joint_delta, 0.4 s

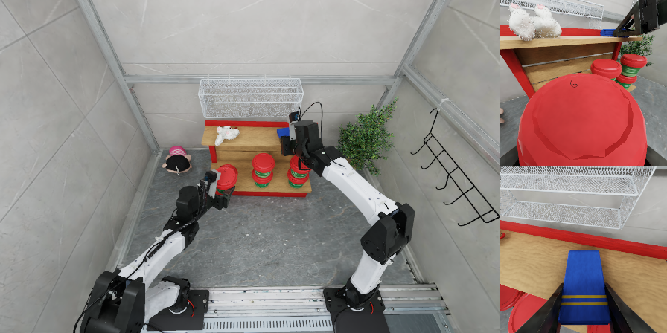R joints 27 103 102 -27 14 7, 495 -93 313, 87 19 -46, 21 -98 1, 50. L joints -16 65 31 23 18 3, 348 152 221, 81 -55 -19, -56 -83 1, 77. Camera -118 64 879, 64 -1 -77, -1 -100 0

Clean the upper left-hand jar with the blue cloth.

R506455522404449477457 L371460500506436489459
